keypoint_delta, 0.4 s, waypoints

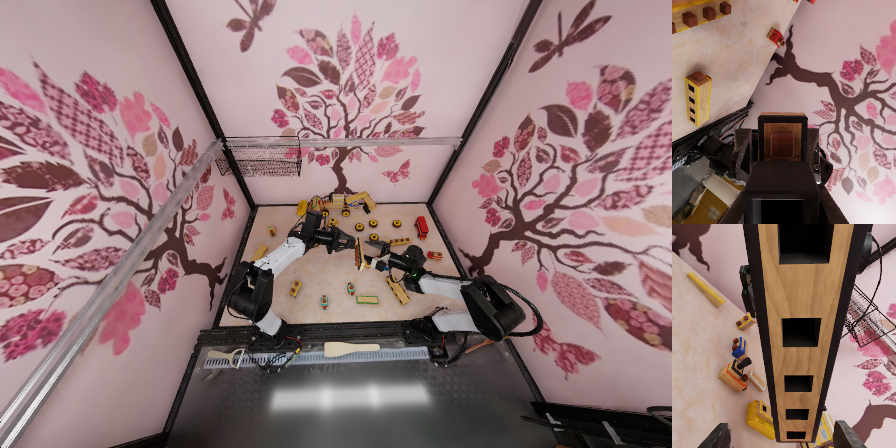R 125 662 417, -92 -2 39, 24 -82 53, 57. L 62 647 443, 95 32 4, 26 -82 51, 31. Camera 871, 0 77 64, 100 0 0

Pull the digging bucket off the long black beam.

R481493511499500507505491507 L500500500492526484508475516
